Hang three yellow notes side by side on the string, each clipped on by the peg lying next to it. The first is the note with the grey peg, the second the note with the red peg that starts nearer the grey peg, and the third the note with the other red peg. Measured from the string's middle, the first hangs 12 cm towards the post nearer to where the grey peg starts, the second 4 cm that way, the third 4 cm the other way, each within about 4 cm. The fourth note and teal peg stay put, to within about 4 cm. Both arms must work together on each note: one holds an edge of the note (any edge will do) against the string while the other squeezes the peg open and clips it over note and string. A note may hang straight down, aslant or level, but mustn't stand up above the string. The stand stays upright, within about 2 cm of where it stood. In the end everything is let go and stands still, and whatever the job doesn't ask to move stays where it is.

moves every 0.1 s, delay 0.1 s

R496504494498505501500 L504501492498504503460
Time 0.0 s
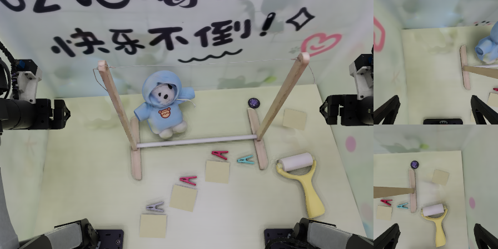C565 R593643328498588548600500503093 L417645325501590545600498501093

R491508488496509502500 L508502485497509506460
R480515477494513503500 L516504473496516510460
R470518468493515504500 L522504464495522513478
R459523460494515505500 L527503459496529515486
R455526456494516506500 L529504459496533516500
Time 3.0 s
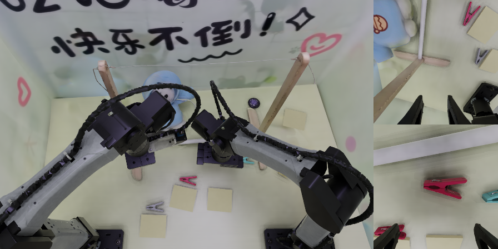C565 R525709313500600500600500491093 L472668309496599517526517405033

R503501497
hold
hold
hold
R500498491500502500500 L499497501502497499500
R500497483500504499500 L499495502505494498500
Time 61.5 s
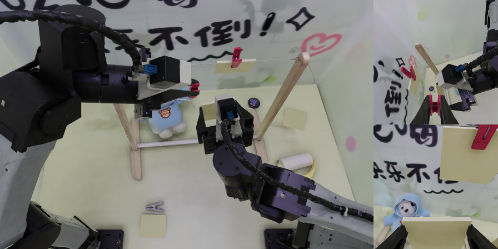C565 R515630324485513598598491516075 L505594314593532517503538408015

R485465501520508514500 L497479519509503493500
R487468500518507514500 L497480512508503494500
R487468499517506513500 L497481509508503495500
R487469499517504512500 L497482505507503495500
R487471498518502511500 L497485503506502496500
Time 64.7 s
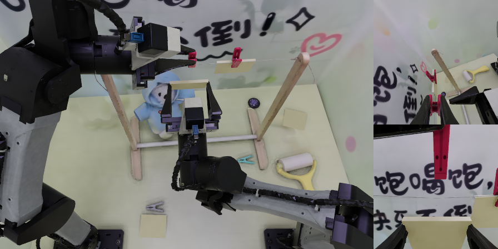C565 R501615329494469595600501506075 L503588323595524518504546411015

R498498518506499501500 L496508506
R498494516508499502500 L498510506
R498489513508498502500 L500509506
R499487506507498503500 L501507506
R499487502505498502500 L501505506
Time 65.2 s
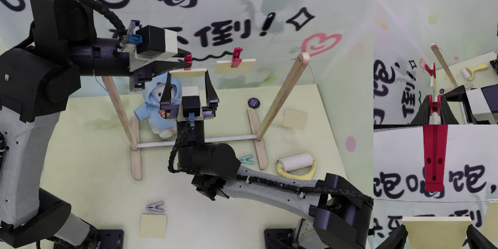C565 R500615336495463593600500505075 L502592324595527518505543410015

R500490498504498502500 L501503506
R499492497502499501500 L502502505502502499500
R500495498 L502500504
R500496499 L502500503
R500498499 L502500503
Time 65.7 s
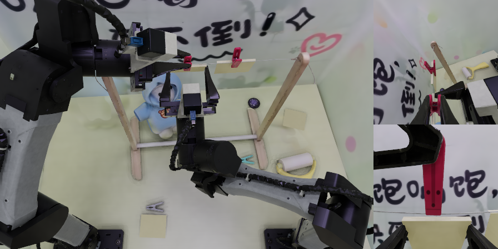C565 R500612336495461592600501506075 L502594325595527518505544410015

R500498499 L502500503
R500498499 L502500503
R500498499 L502500503
R500498499 L502500503
L502500504
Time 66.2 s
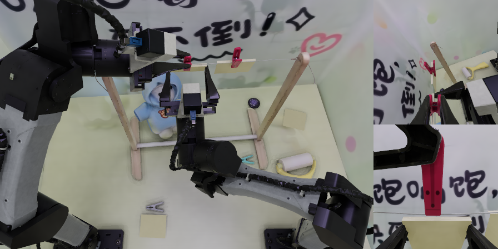C565 R500612336495461592600501506075 L502593325595526517504544411015

L502501504
L502501504
L501501502
hold
hold
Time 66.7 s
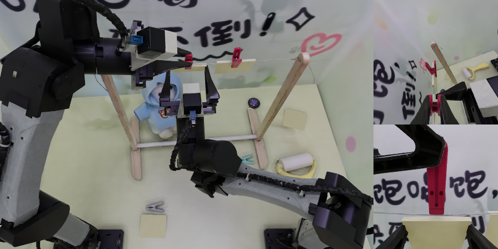C565 R500612336495460592600501507075 L502594326595526517504545411015

hold
L500502501
L500503501
L500507503
L500511504
R500499499 L498513504
R501498498 L497510502
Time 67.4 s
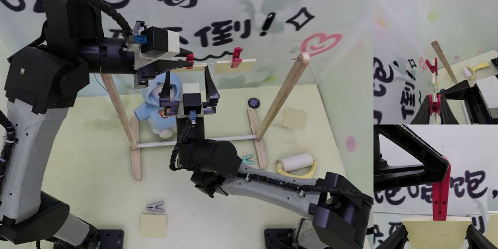C565 R500612336495460592600501507075 L503598329595527516503543410015

R501497498 L496505499
R501496498 L496502499503500499500
R502496499 L496500497503499499500
R502497499 L497500497
R502498499 L497499497
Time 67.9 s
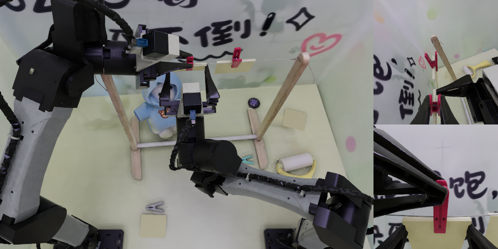C565 R500612336495460592600501506075 L503600330595526516503545411015

R502498499 L497499497
R502498499 L497499497
R502498499 L497499497
R502498499 L497499497
R502498499 L497500498
R501499499
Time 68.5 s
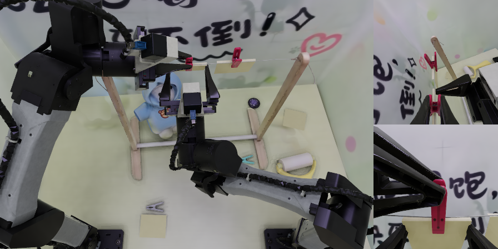C565 R500611336495460592600501506075 L502599329595525517504546411015

L499502501
L500502502
L500502501
hold
hold
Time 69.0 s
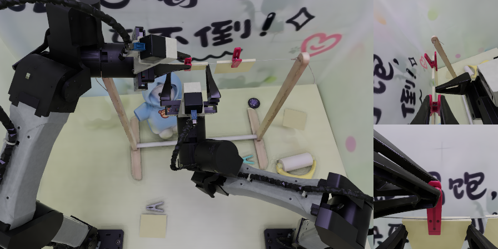C565 R501611335495460592600501506075 L502599329595526518504546411015

hold
hold
L500501500499501500534
L500501500499501500534
L501501500499501500521
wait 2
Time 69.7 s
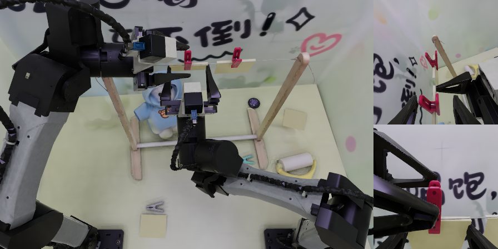C565 R501611336495460592600502506075 L502599329595526518505546411047

hold
hold
hold
hold
hold
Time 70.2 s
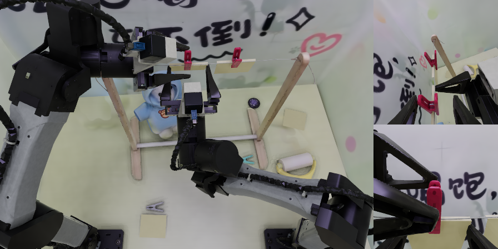C565 R501611336495460592600502506075 L502600329595526517504545411047

hold
L500497499
L500498499
hold
hold
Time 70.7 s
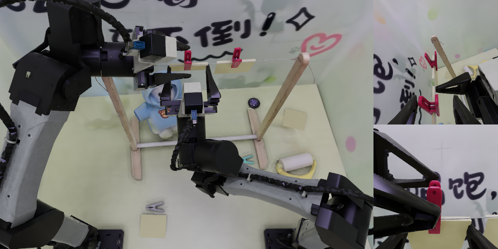C565 R501611335495460592600502506075 L502599329595526517504545411047

hold
R500501501500500500514 L500501500500500500510
R500501501500500500509 L500501500500500500510
L500501500500500500506
hold
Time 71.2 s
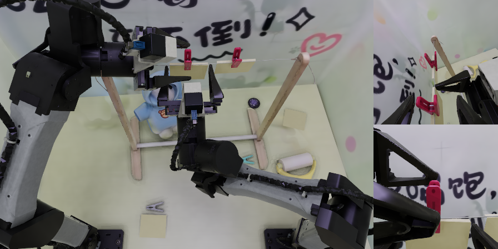C565 R501611335495460592600502506084 L502599329595526517504545411057

hold
hold
hold
R500500500
hold
R502505493500500501500
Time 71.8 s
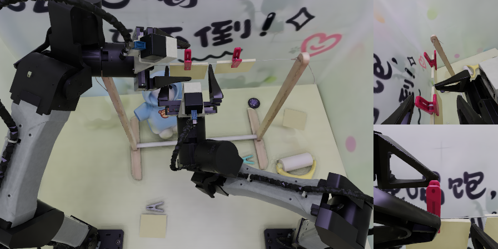C565 R501611335495460592600502506084 L502600329595526517504544410057

R504510485 L500498500
R495525473495495499500 L496495495499500501500
R487536465490491496500 L493493490497499502500
R480541463484485495500 L489485480497498502500
R476543466480481495500 L486482474497497503500
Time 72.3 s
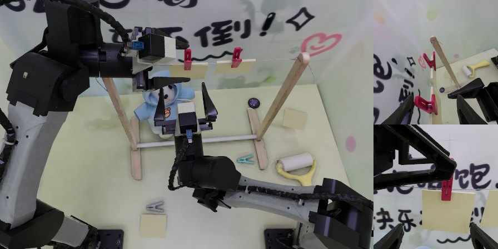C565 R495621325484468593599497516084 L501598327595526517504544410057

R477545470478480494500 L471501468492490508500
R478550472477481493500 L456520463488483513500
R476555472476481490500 L440539465483477518500
R475558471476481489500 L431547473481472521500
R476559470475482488500 L433554486482470525500
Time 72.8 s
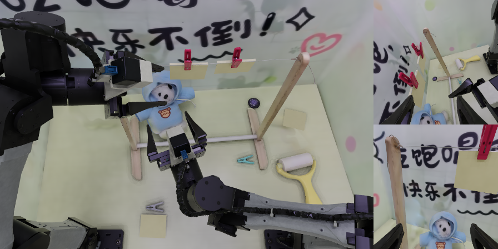C565 R487635313460494591592497540084 L485600313588539529515535408057

R479557469474483488500 L438562492481470528500
R482552469471485489500 L445565498484471531500
R485546468470487490500 L448564501488472533500
R488545467467490491500 L451561502492475535500
R491550465465493489500 L453557502494477536500
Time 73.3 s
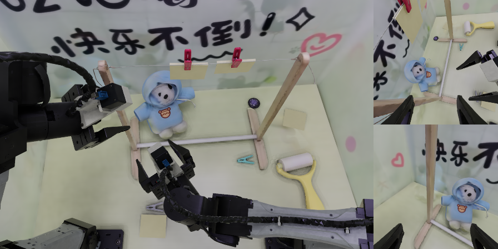C565 R479653301444529577581501559084 L467622311557570543534528410057

R494554465463496487500 L456552504496480538500
R497557464461499486500 L456549506497481539500
R501554465461503485500 L458546506499484539500
R503549466462506486500 L458544506499485539500
R505545467463510485500 L463538504500489535500
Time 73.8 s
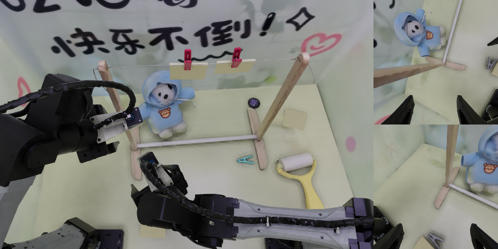C565 R475669289448567554580516558084 L457643311515589543531537413057

R507543467465513484500 L467531504501491532500
R509542468466516483500 L473525503501493527500
R512541469468518482500 L478519502501495523500
R513540471469520482500 L483514501501496517500
R513538473471522481500 L487510500500497513500
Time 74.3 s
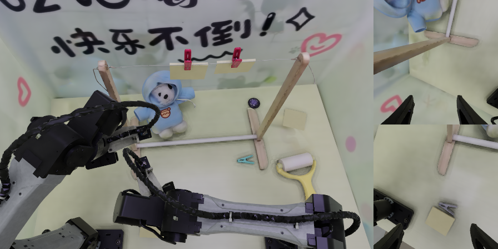C565 R474683279469591528591520535084 L451654311488590541521543412057

R512538475473523481500 L489505501500497509500
R511539477475524480500 L491502501501497506500
R510541481479522482500 L491501501501497505500
R508542485483520484500 L492500501501497505500
R508541491489516487500 L492499501501497504500
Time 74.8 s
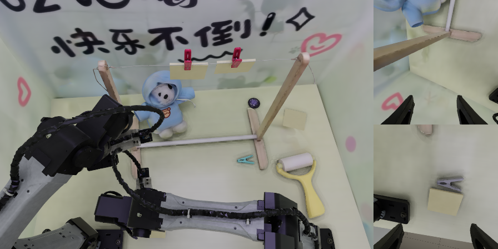C565 R472697270490599505599509508084 L450656311484590541519543412057

R506539497493512490500 L492499501501497504500
R508531501496508492500 L493499500501497504500
R510526503499505493500 L495500500500498503500
R511520504500503494500 L496500499
R511516504500502494500 L498501499
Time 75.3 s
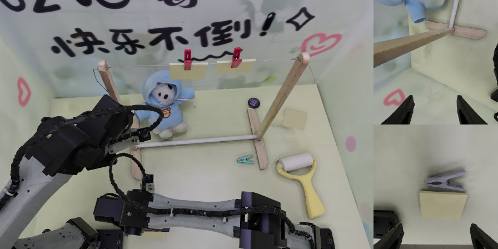C565 R473706268497600499600503500084 L448655311480589542520546413057

R509513504500502495500
R509512504500502495500
R510512504500502495500
R511512504500502494500
R509510503500501495500
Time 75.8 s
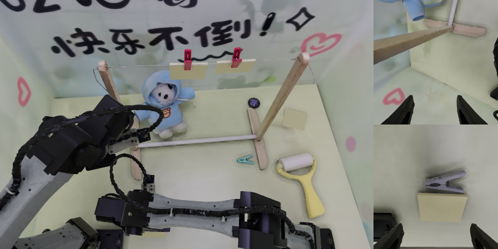C565 R473708269498600499600502499084 L448656311479589541520545413057

R507506502501501496500
R505502501
R504500501
R503499501
hold
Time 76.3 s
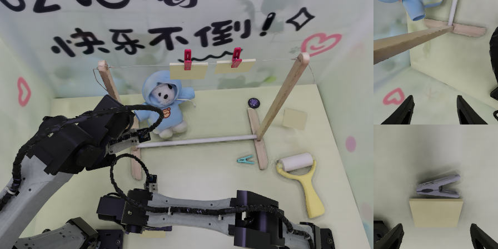C565 R475709269501600499600499498084 L448656311479589541520545413057

hold
hold
hold
hold
hold
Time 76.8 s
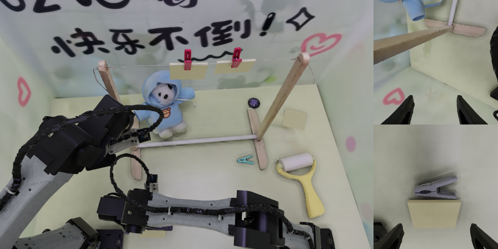C565 R475709269502600500600498498084 L448656311479589541520545413057

R496503500500500501510
R493507501500500502510
R493513501500500502506
R493518501
R496518500
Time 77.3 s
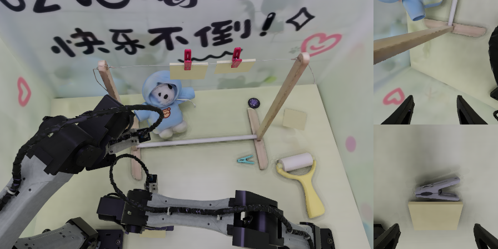C565 R475712270501600500600499498092 L448656311480589541520545413057

R496514500500500501500
R495510500
R494508500
R496508500
R497509500
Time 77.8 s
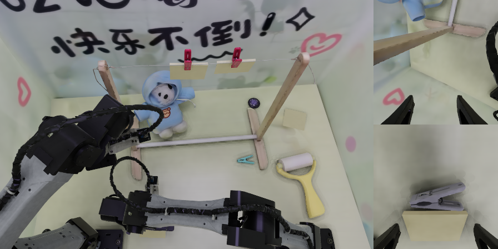C565 R475715270502600500600498498092 L448656311480589541520545413057

R497507500
R496505500
R496503500
R497503500
R497503500
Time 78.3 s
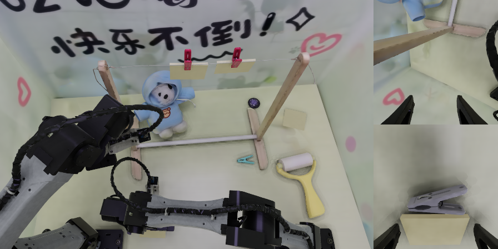C565 R475716269502600500600498498092 L448656311480589541520545413057

R497503500
R497503500
R498503500
R499502500
hold
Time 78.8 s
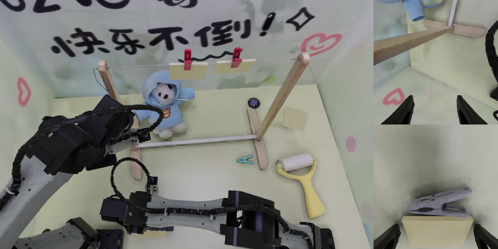C565 R474717270501600500600499498092 L448656311480589541520545413057

hold
hold
R501499500499500499495 L500500500500500500495
R500499500499500499495 L500500500500500500495
R500499500499500499492 L500500500500500500492
R501499499499500499492 L500500500500500500492
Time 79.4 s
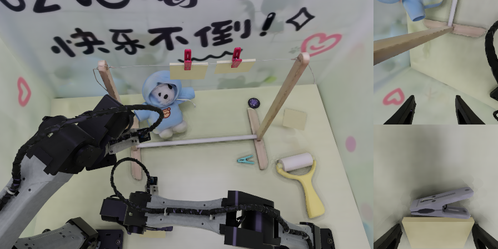C565 R474717270500600500600500498086 L448656311480589541520545413051

R501499499499500499492 L500500500500500500492
R502499499499500499492 L500500500500500500495
R501499499500500499492
R501499499500500500492
R500499499500500500492
